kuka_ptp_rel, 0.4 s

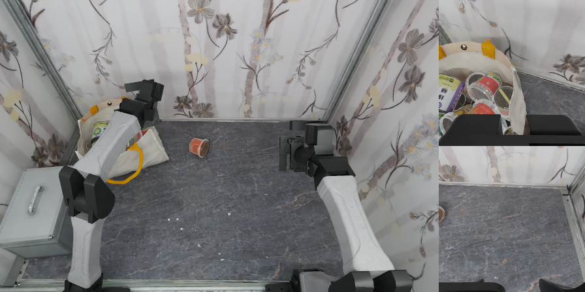R joints 1 72 71 -41 0 -1, 337 -303 231, 75 1 -67, 2 -100 1, 74. L joints -20 126 130 -52 -31 -26, 534 187 210, 72 29 -63, 34 -94 -5, 2. Camera -122 -46 895, 62 -3 -78, -2 -100 2

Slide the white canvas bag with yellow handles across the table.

L: PTP_REL {A1 0.89, A2 -0.96, A3 -0.85, A4 0.39, A5 0.08, A6 0.71}
L: GRIP(41.2)
